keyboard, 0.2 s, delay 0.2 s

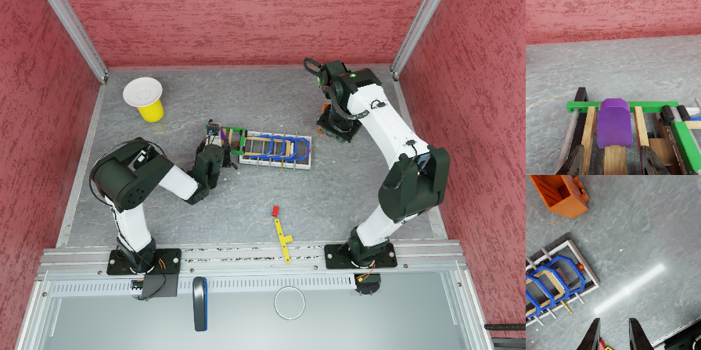R 208 733 498, 11 98 15, 81 0 -59, 26. L -137 848 557, 8 34 94, 100 1 -9, 47. Camera 917, 0 89 46, 100 0 0

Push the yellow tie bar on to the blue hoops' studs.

R> a1 w1 L> d2 r25 s9 k1 e1
